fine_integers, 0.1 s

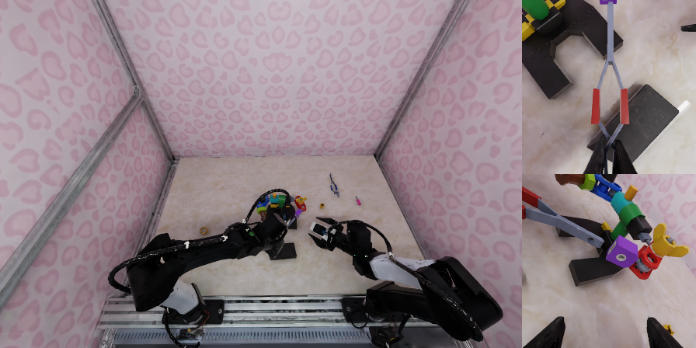R 271 -143 81, 68 62 -40, 72 -47 50, 68. L 217 21 87, 41 -34 -85, -67 -74 -2, 10. Camera -133 67 872, 66 0 -75, -1 -100 -1
27057,-14326,8084,-20239,-15696,-16694,6759,21653,2144,8692,26613,-10419,7787,1041

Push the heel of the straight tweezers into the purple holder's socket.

27056,-14319,8112,-20229,-15697,-16706,6726,21937,2016,8336,26568,-10238,7999,0
